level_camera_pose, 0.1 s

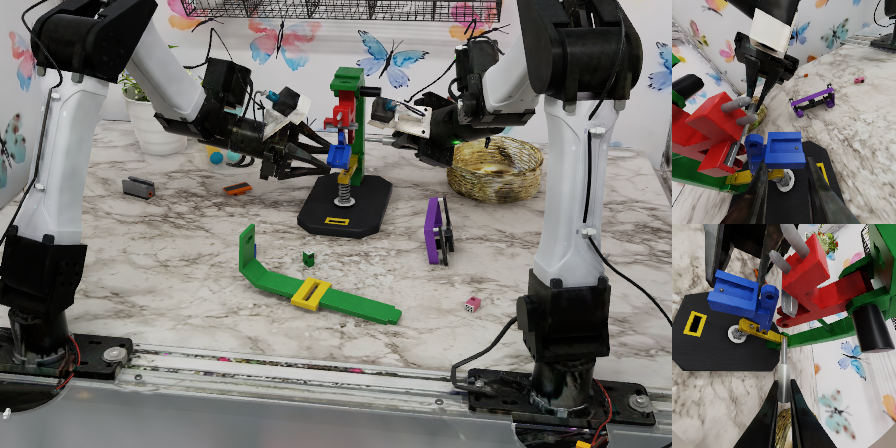R 99 481 1149, -59 48 65, 14 -73 67, 12. L -17 497 1122, 97 24 -9, -18 42 -89, 34. Camera 617, 0 48 88, 100 0 0
R525620537441548565514427567012 L496624530597524491482542411034

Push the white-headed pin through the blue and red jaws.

R525620537440548565514427567000 L496625530597524491482541411024
